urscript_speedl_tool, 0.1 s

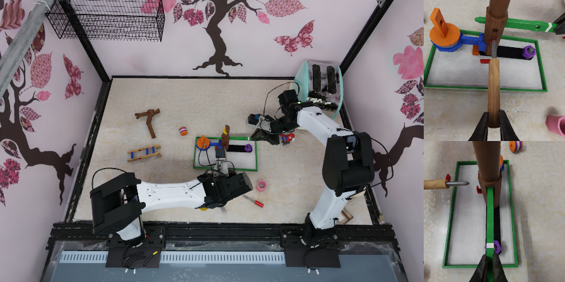R 169 812 470, -67 75 2, 5 2 100, 8. L 49 823 331, 14 69 71, 99 -17 -4, 13. Camera 918, 0 87 49, 100 0 0

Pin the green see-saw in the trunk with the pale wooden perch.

speedl(in_tool([0.020, 0.000, 0.014, 0.00, -0.07, 0.01]), a=5) # right
rq_move(255) # right
speedl(in_tool([0.000, 0.000, 0.000, 0.00, 0.00, 0.00]), a=5) # left
rq_move(255) # left
